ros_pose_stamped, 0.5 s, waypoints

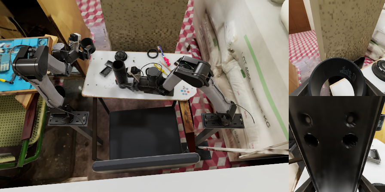R 213 119 55, 14 99 -9, 99 -14 -1, 64. L 417 346 104, 86 -48 -20, -49 -87 -2, 73. Camera -289 -25 908, 43 3 -90, 2 -100 -2
right_pose: {position: {x: 0.2133, y: 0.1187, z: 0.0547}, orientation: {x: -0.559, y: -0.481, z: -0.507, w: 0.446}}
right_gripper: {position: 0.0640}
left_pose: {position: {x: 0.4175, y: 0.3461, z: 0.1045}, orientation: {x: 0.746, y: -0.202, z: 0.615, w: 0.154}}
left_gripper: {position: 0.0731}

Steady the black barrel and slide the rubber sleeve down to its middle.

right_pose: {position: {x: 0.2132, y: 0.1192, z: 0.0547}, orientation: {x: -0.557, y: -0.481, z: -0.508, w: 0.447}}
right_gripper: {position: 0.0226}
left_pose: {position: {x: 0.4021, y: 0.3268, z: 0.1996}, orientation: {x: 0.770, y: -0.251, z: 0.559, w: 0.177}}
left_gripper: {position: 0.0328}
